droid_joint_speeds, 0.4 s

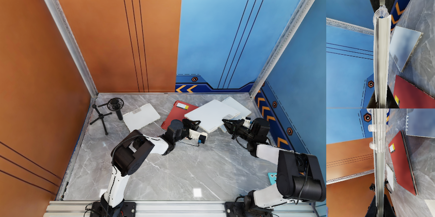R joints -10 88 34 34 -46 83, 396 -251 156, 76 59 -25, -28 -4 -96, 9. L joints -44 120 62 50 12 76, 391 -112 151, 57 -81 -12, -29 -6 -96, 9. Camera -111 77 890, 63 0 -77, 0 -100 0

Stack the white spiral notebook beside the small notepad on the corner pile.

[-0.24, 0.32, 0.50, -0.41, -0.14, -0.24, 0.96, -0.02, 0.43, 0.73, -0.29, 0.02, -0.07, 0.94]
